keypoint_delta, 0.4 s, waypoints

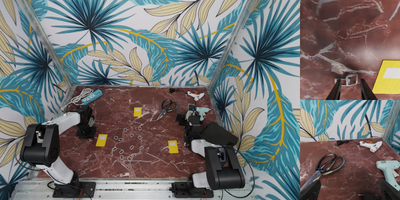R 245 749 512, 8 28 96, 100 2 -8, 92. L -355 862 391, -1 100 -3, 100 1 -1, 29. Camera 882, 2 77 63, 100 -2 0

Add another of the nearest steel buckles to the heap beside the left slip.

R500500500 L547438472512500517500500539
